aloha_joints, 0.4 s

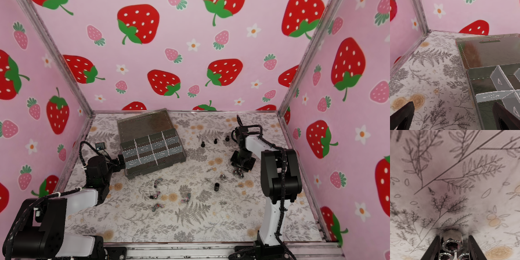R joints 6 115 78 -54 0 34, 358 -274 18, -1 0 -100, -49 -87 1, 36. L joints -1 83 24 35 -13 -4, 383 332 105, 90 20 -39, 21 -98 -2, 95. Camera -106 -53 892, 63 -1 -78, -1 -100 0
[-0.026, 1.455, 0.420, 0.612, -0.228, -0.066, 1.00, 0.101, 2.009, 1.361, -0.939, 0.007, 0.599, 0.37]

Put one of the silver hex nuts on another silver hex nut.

[-0.026, 1.455, 0.420, 0.612, -0.228, -0.066, 1.00, 0.101, 2.011, 1.361, -0.937, 0.004, 0.580, 0.17]
